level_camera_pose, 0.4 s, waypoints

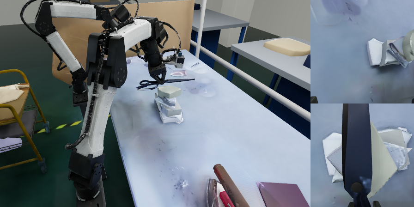R 26 403 722, 29 95 10, 8 8 -99, 18. L -90 353 938, 69 67 -27, 4 -41 -91, 94. Camera 570, 0 59 81, 100 0 0
R506601431529595510508508401018 L477588484569567473504459409094

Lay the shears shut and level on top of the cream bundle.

R507596430533594510506508401000
